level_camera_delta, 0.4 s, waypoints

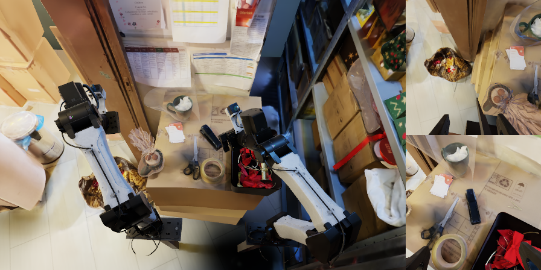R 107 726 422, -35 71 62, 88 1 48, 95. L -305 657 408, -7 87 49, 99 0 14, 51. Camera 979, 0 87 49, 100 -1 0

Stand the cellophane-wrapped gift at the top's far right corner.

R337514471528458521500 L500500500500500500499
